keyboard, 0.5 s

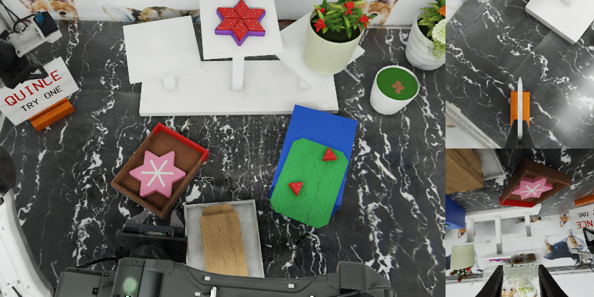R -107 648 196, 1 57 82, -99 -9 7, 39. L -380 691 517, 32 90 29, 60 4 -80, 3. Camera 836, -1 90 44, 100 1 0

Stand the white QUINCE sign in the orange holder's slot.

L> a4 f10 s1 k1 l1 x3
